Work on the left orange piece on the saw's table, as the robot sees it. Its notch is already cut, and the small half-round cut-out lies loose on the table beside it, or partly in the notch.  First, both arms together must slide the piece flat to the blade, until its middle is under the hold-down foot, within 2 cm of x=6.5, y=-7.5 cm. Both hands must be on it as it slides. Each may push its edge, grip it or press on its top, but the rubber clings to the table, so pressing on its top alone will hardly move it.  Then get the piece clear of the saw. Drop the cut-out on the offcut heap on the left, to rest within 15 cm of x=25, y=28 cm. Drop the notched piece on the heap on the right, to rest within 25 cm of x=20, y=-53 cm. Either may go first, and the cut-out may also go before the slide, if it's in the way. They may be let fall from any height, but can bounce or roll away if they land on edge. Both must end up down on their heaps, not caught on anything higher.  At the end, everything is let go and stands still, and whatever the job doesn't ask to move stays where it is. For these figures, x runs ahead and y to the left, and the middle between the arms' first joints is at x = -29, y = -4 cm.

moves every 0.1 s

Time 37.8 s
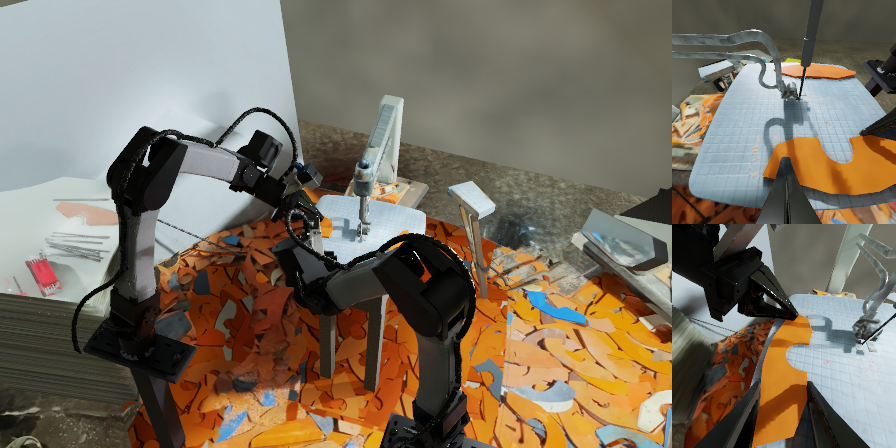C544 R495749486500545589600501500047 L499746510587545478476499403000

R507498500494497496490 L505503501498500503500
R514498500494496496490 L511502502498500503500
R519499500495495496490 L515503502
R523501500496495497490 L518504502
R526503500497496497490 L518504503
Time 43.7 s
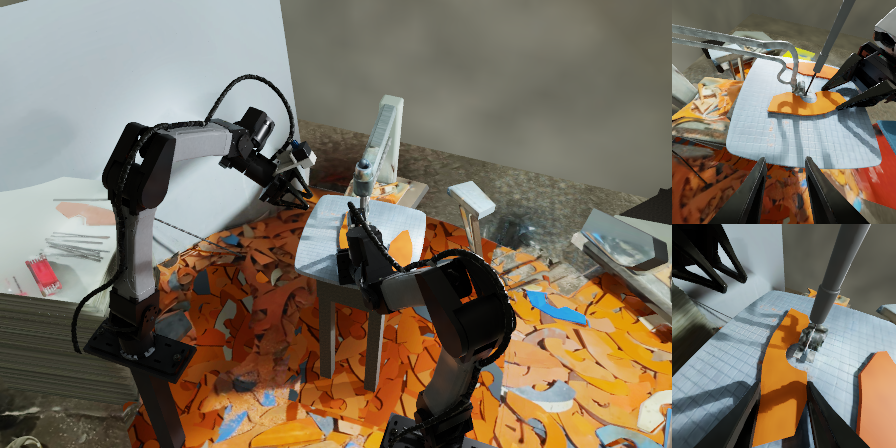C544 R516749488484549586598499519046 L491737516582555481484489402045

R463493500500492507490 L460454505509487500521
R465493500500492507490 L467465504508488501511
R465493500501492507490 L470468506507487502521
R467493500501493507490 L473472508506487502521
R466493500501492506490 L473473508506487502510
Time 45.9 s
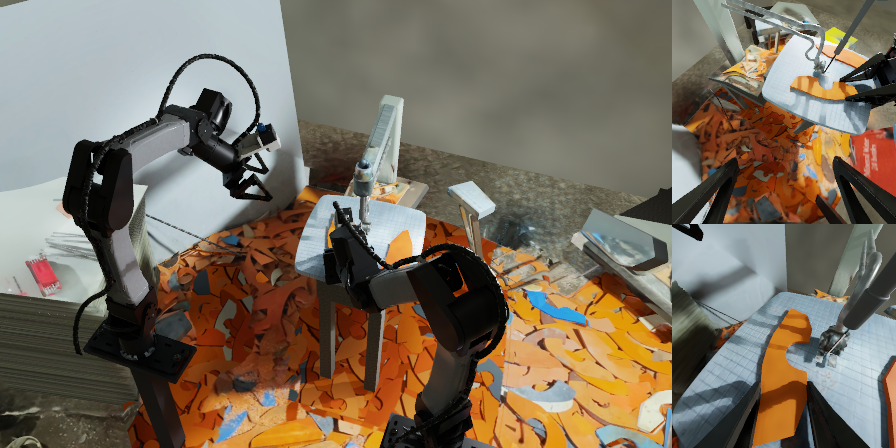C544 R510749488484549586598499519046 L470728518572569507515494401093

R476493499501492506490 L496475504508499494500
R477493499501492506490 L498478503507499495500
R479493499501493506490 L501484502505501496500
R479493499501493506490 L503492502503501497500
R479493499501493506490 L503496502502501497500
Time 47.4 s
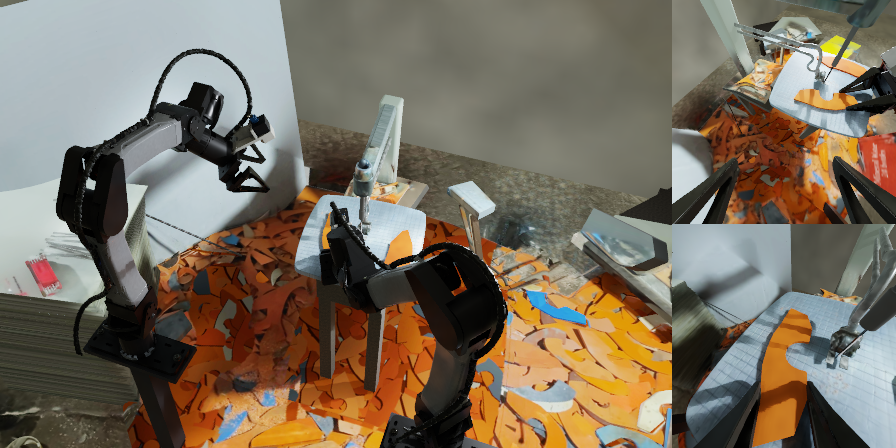C544 R507749488481549585598501522046 L469722519575565512516500401093

R487493501501495504490
R489493501501496504490
R491486498501499502490
R492480495501501500490
R493466486501504498490
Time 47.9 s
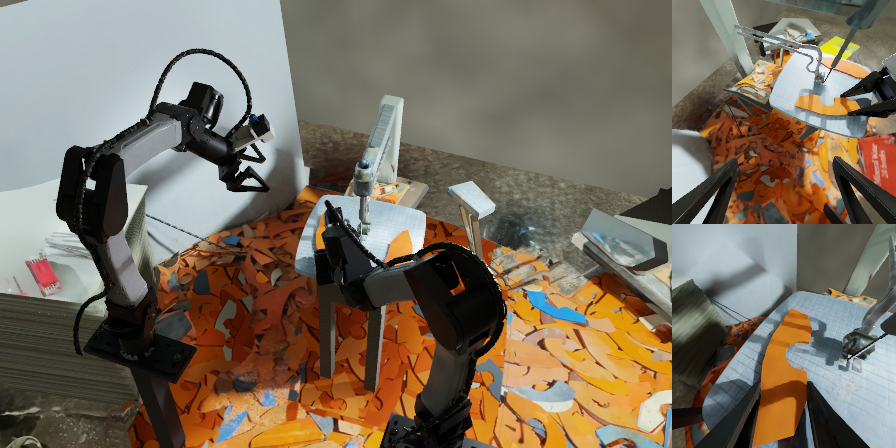C544 R503748486478551583597501525046 L470722519576564512516499401093

R497454478501507496490
R504450471502508497490
R512455468503508499490
R518468465502508499490
R525477464501508499490
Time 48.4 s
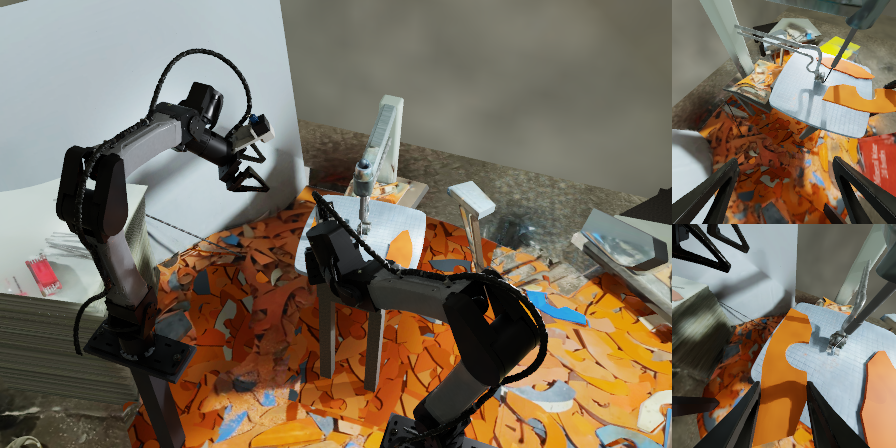C544 R501733474481550584597498523046 L470722519576564512516499401093

R530483464500508499490
R534487466500508499490
R540490472500509499490
R545493477501510499490
R549495480501511499490
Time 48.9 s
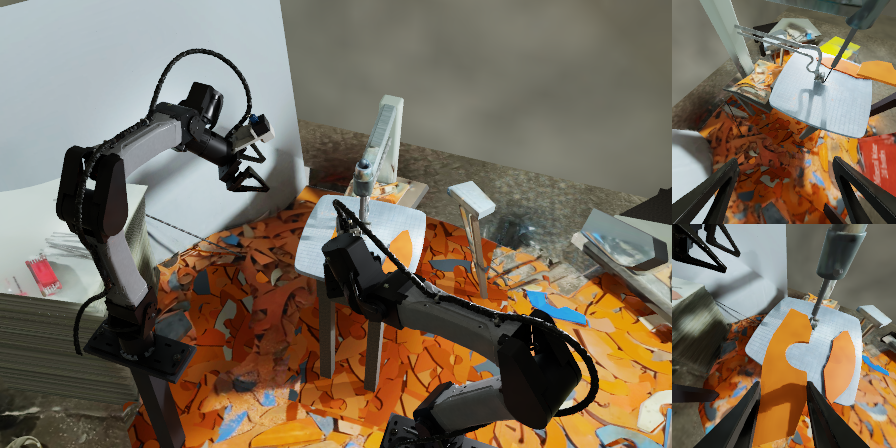C544 R511728462485551585598497519046 L470722519576564512516499401093

R538496487501509499490
R540497491501510500490
R543499492501511500490
R550499491501512500490
R537497492501509500490
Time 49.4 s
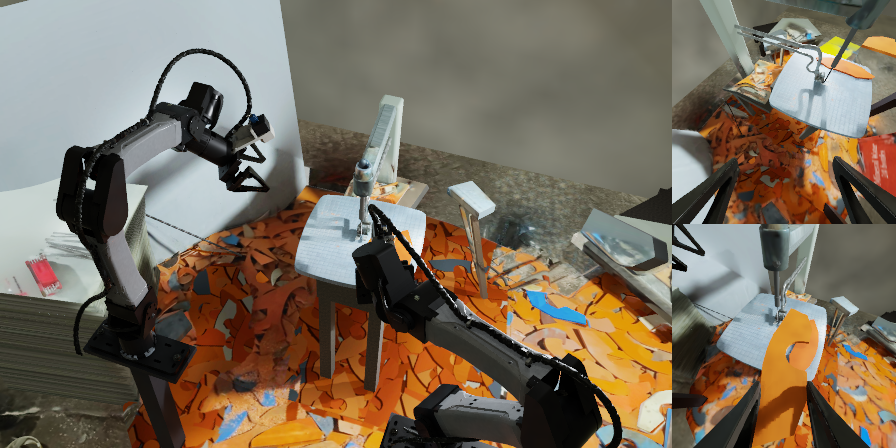C544 R529726457497550586600497505046 L470722519576564512516499401093

R536498495501510500490
R538502496501510500490
R545503497500512500490
R535502497501509499490
R532498498502508500490
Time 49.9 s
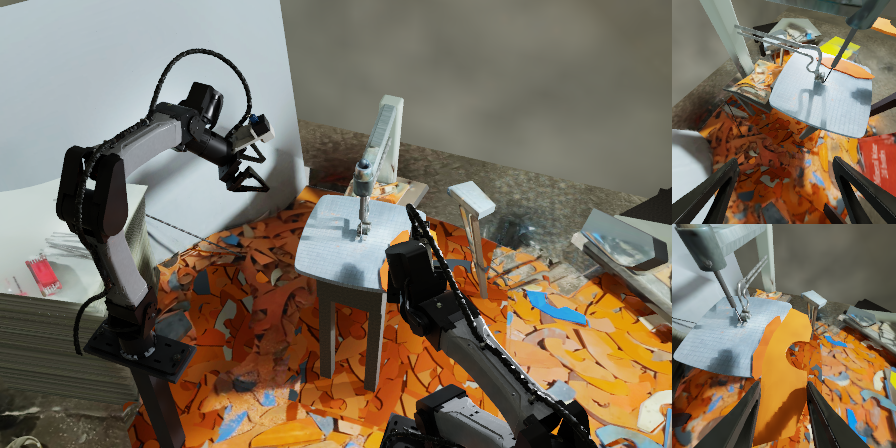C544 R544726455510551586599498489046 L470722519576564512516499401093

R534500499502508500490
R543503500501511500490
R531501500502507500490
R527500504502504500490
R529500509503503500490
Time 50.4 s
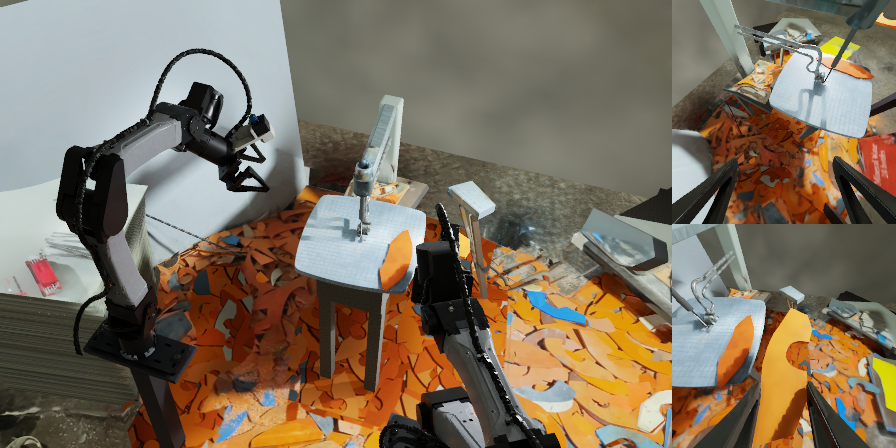C544 R557728454521552582597497477046 L470722519576564512516499401093

R538500513504505500490
R525497513505502499490
R521496517506500499490
R524494520507500499490
R536495522508503499490
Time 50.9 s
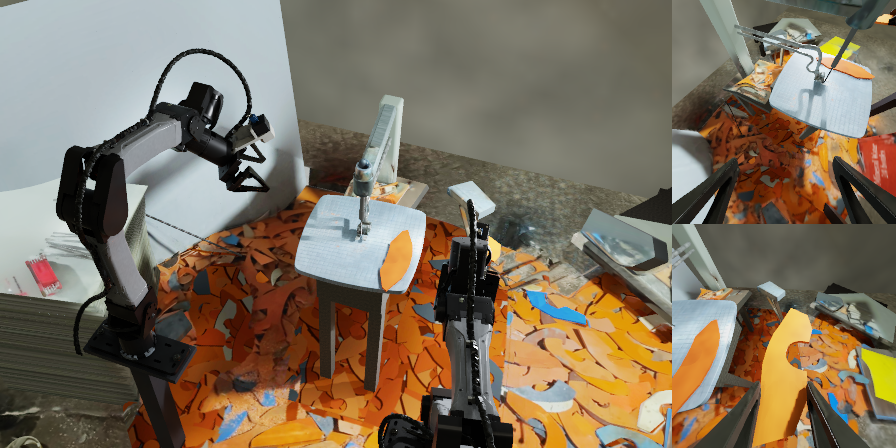C544 R571732457529555578594497467046 L470722519576564512516499401093

R528494519508501498490
R526491520509500497490
R529490521509501497490
R537489523509503496490
R530486519509502496490
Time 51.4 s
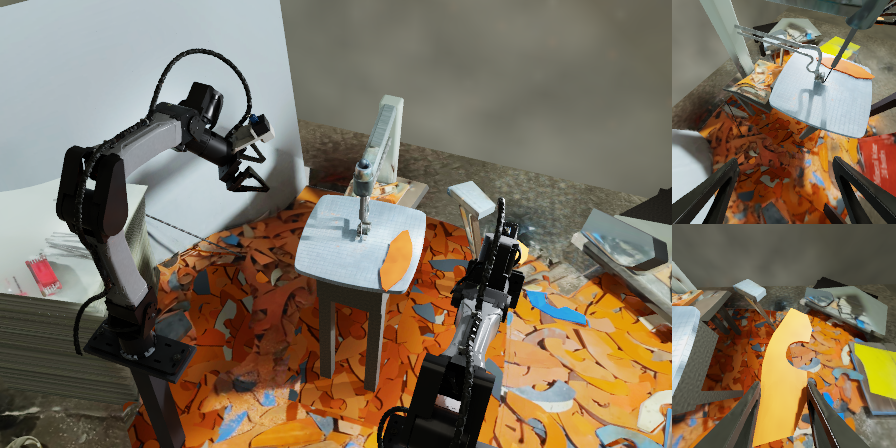C544 R586739462535559573591498458046 L470722519576564512516499401093

R530483521510502495490
R535478523512503494490
R544477526512505494490
R535477522511503494490
R535475523511503493490
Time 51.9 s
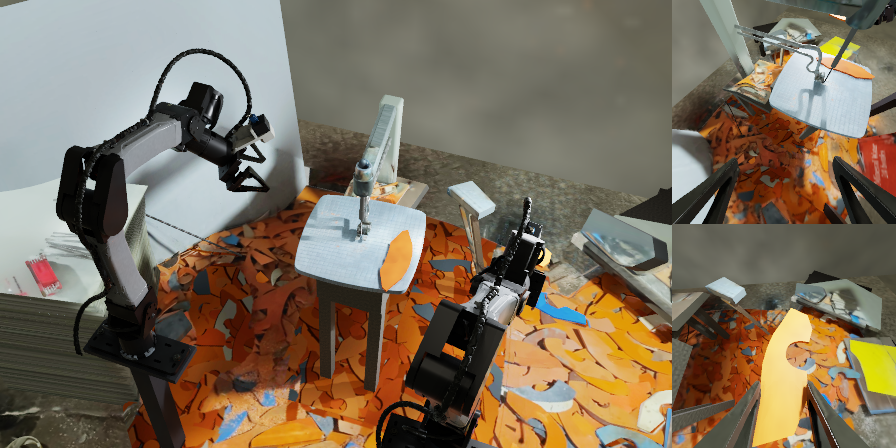C544 R599743467539560570588498452046 L470722519576564512516499401093

R538475523511504493490
R546478525510505493490
R537479520509504494490
R536479520509504493490
R537478520509504493490
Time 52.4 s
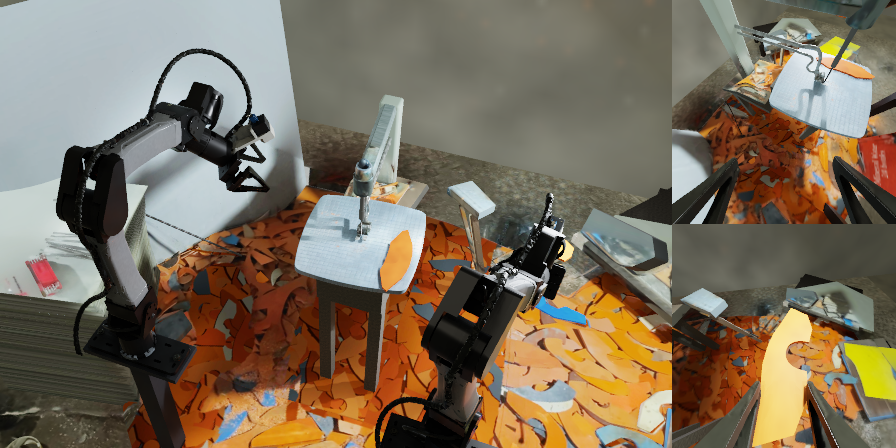C544 R611745472544558568585499447046 L470722519576564512516499401093

R540480520509505493490
R537481517508505494490
R527479514508503494490
R524478512508503494490
R522479511508503494490
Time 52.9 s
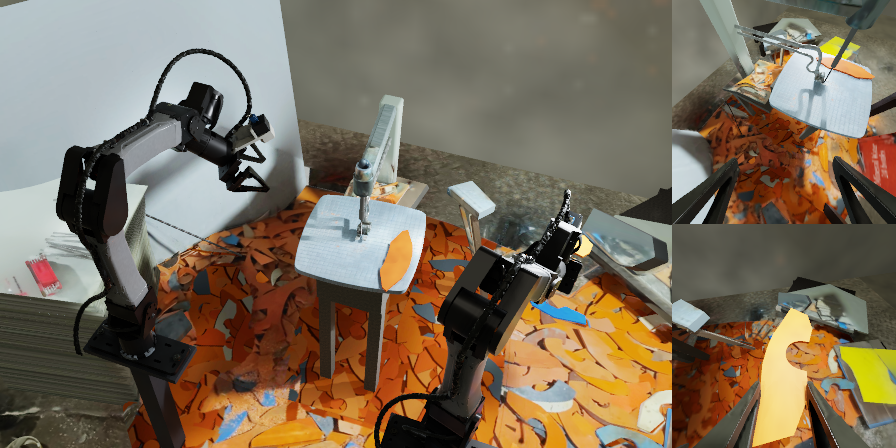C544 R621746476548557567582498443046 L470722519576564512516499401093

R522480510507503494490
R520481509506502494490
R520480508506503494490
R519480508507503494490
R519481508506503494490
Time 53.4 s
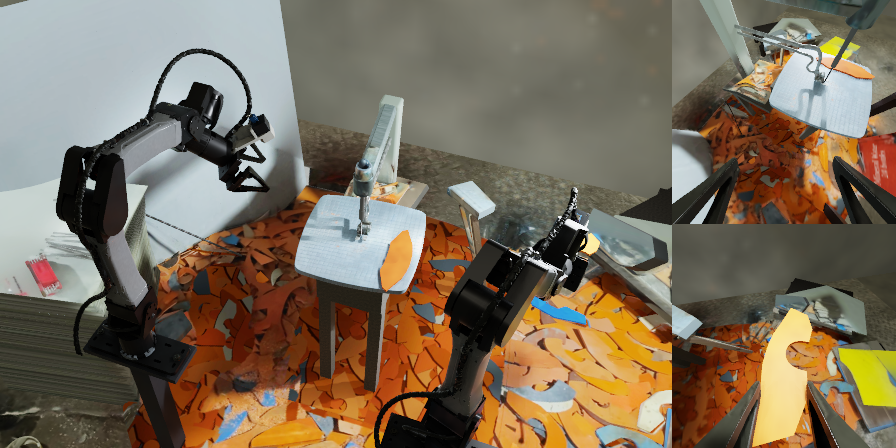C544 R625747478549557566581498441046 L470722519576564512516499401093

R519481507506503495490
R517480506506502495490
R514480505506502495490
R511481504506502495490
R510482504506502495490
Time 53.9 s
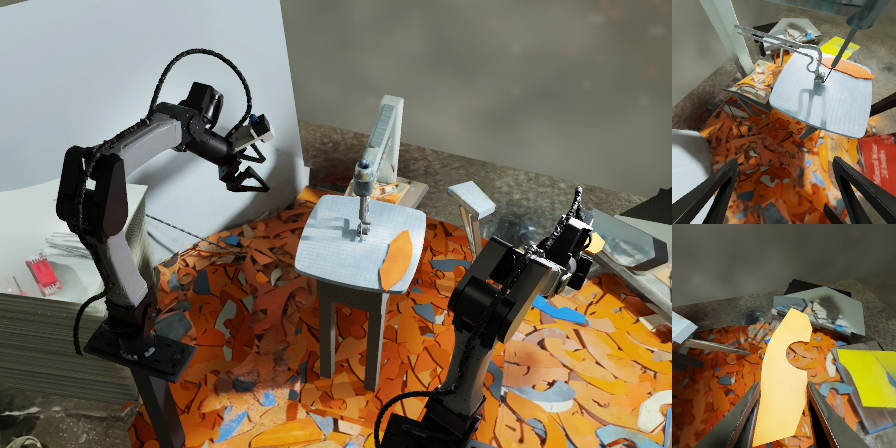C544 R627746479550556566580498440046 L470722519576564512516499401093

R510482504506502495490
R509482504506501495490
R509482504505501495490
R509483504505501495490
R509483504505502495490
R509483504505502495490
R509483504505502495490
R510482504506501495490
R510482503506501495490
R509482504506501495490
R509483504505502495490
R509483504505502495490
R509483503505502495490
R509483503505501495490
R509483503505501495490
R509483504505501495490
R509483504505501496490
R509483504505501495490
R509483504505501495490
R509483503505502495490
R509483503505502495490
R509483504505501495490
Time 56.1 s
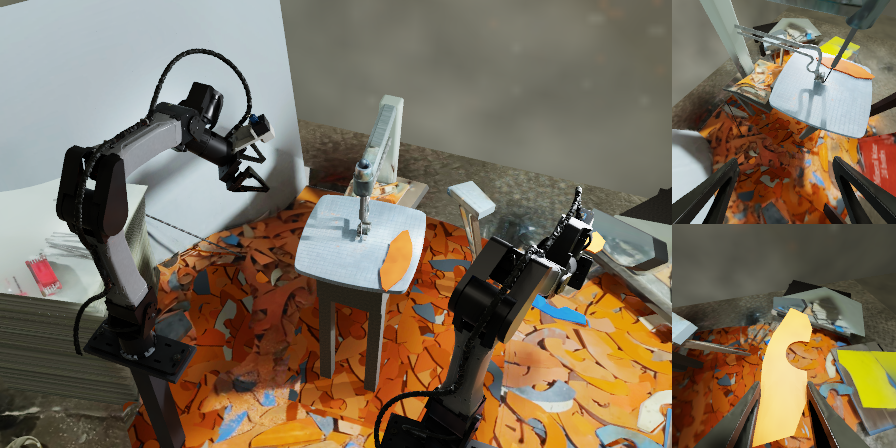C544 R627746479550556566580498440046 L470722519576564512516499401093

R509483504505501495525
R508483504505501496525
R509483504505501495522
R509483504505501495500
R509483503505502495500
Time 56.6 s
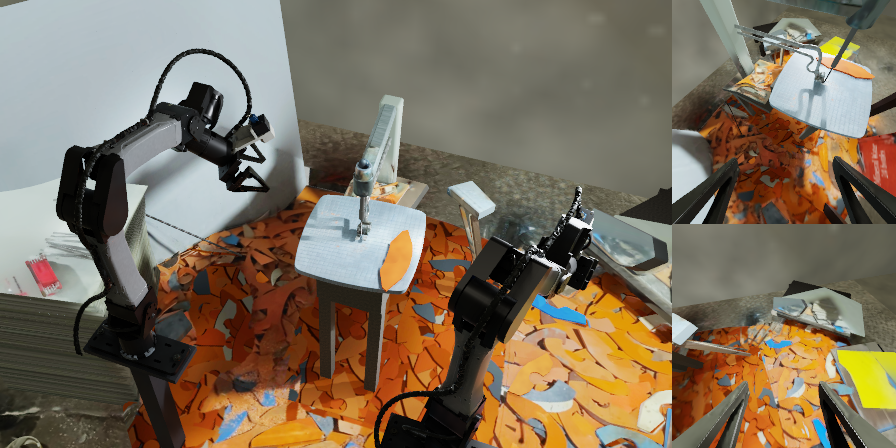C544 R627746479550556566580498440070 L470722519576564512516499401093

R509483503505502495500
R505477499505501496500
R501471495505501496500
R492458486505501496516
R485444477505502495516
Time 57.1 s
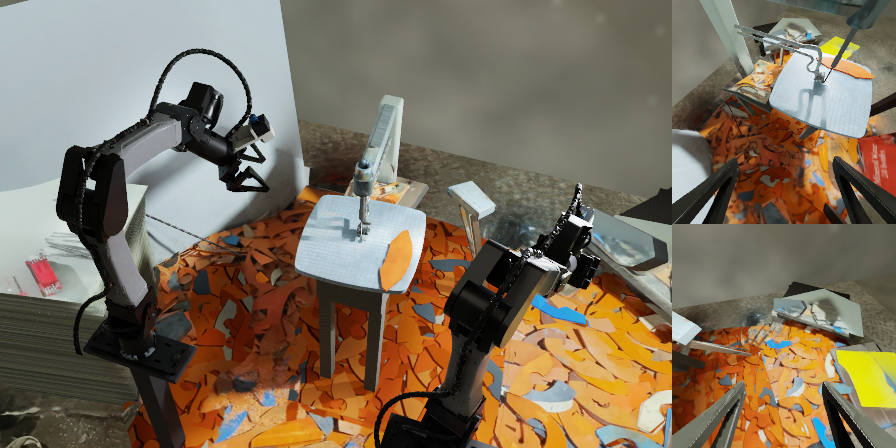C544 R626744478550555566580498440077 L470722519576564512516499401093

R482444474505502496516
R482455473502502498508
R489479480500502500504
R495493488
R500496493
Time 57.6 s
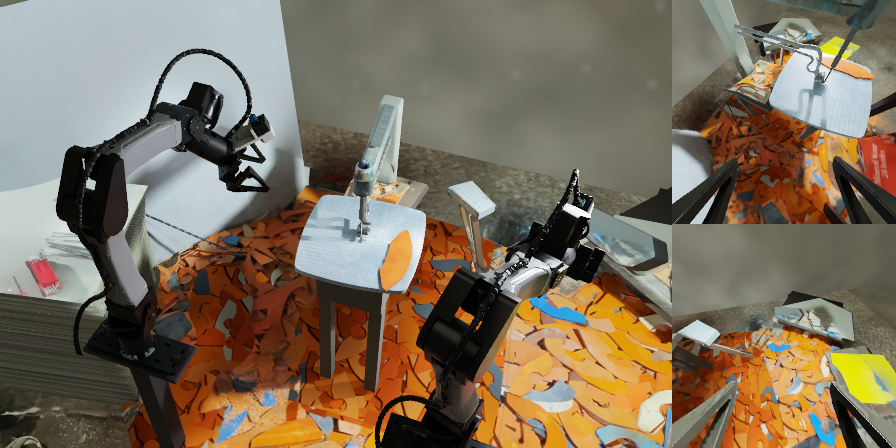C544 R620728471552552568580498440093 L470722519576564512516499401093

R502494495
R502492496
R503491497502502498500
R503490497502502498500
R503490497503502498500
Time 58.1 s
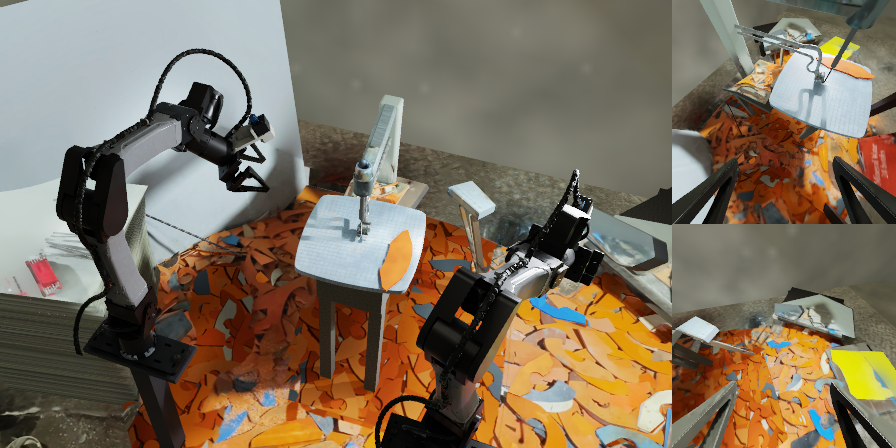C544 R620730470551554567580498440093 L470722519576564512516499401093

R503489498503501497500
R504488498503501497500
R504488498503501497500
R503488499503502497500
R503488499503501497500
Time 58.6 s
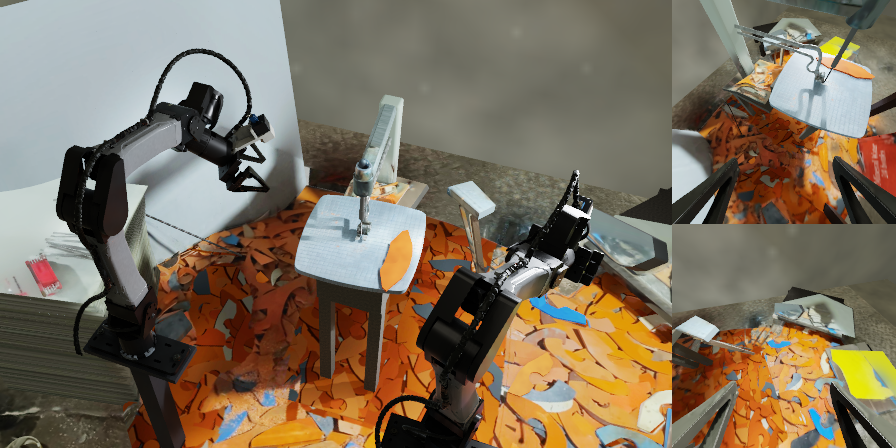C544 R620730470551554567580498440093 L470722519576564512516499401093

R504488499503502497500
R504488498503501497500
R504488499504501497500
R504488499504501497500
R503488499503501497500
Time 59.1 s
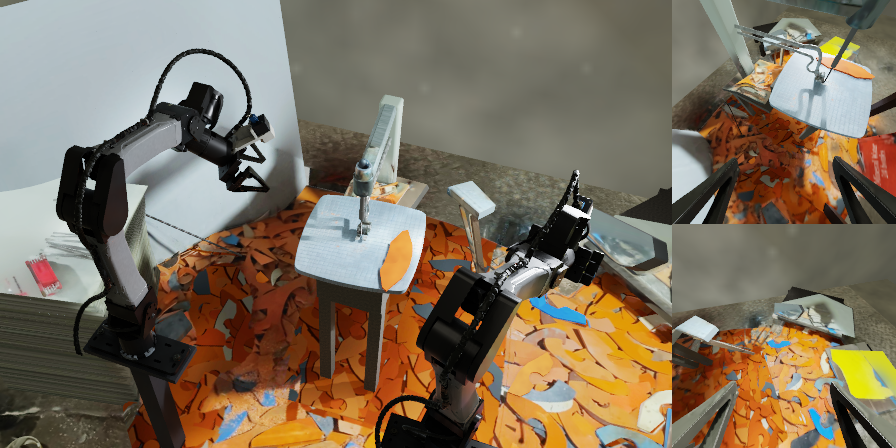C544 R620730470551554567580498440093 L470722519576564512516499401093

R503488499503501497500
R503488499503502497500
R504488498503502497500
R504488498503502497500
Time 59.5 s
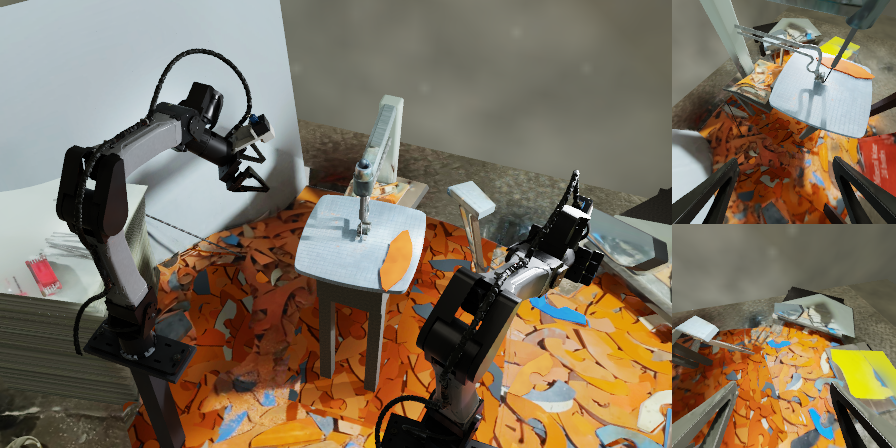C544 R620730470551554567580498440093 L470722519576564512516499401093

R504487499504501497500
R504487499504501497500
R504488499504501497500
R503488499503501497500
R503488499503502497500
R503488499503502497500
R504488498503502497500
R504488499504501497500
R504487499504501497500
R504487499504501497500
R503487499503501497500
R503488499503501497500
R503487499503501497500
done
